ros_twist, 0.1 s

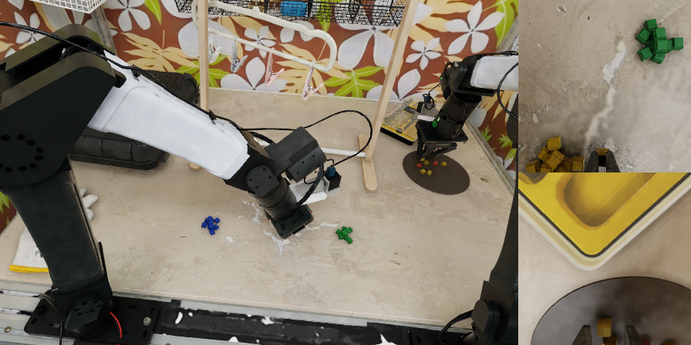R 470 -352 21, 12 2 -99, 14 -99 0, 24. L 206 -19 33, 23 -40 -89, -87 -49 -1, 7. Camera -162 38 539, 70 4 -71, 9 -100 3

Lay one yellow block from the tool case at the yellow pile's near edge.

right_twist: {linear: {x: 0.004, y: -0.004, z: -0.010}, angular: {x: 0.00, y: 0.00, z: 0.00}}
right_gripper: {position: 0.024}
left_twist: {linear: {x: -0.003, y: 0.001, z: -0.022}, angular: {x: 0.00, y: 0.00, z: 0.00}}
left_gripper: {position: 0.003}
